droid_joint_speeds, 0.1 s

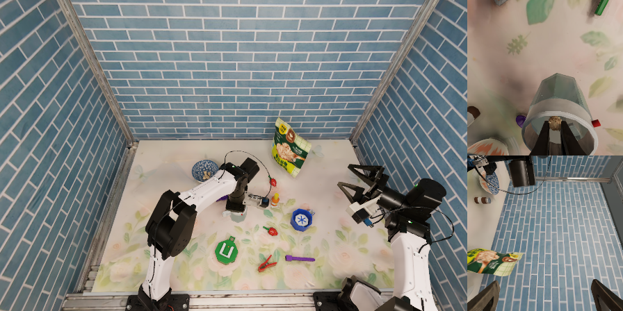R joints -31 56 44 6 -82 -99, 279 -276 333, 63 78 -2, -2 3 100, 91. L joints -40 117 94 -60 0 61, 321 38 77, 10 -8 -99, -98 19 -11, 13. Camera -112 71 916, 63 -2 -77, -2 -100 1

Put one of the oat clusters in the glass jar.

[0.00, 0.00, 0.00, 0.00, 0.00, 0.00, 0.00, 0.00, -0.02, -0.02, 0.01, 0.00, 0.01, 0.88]
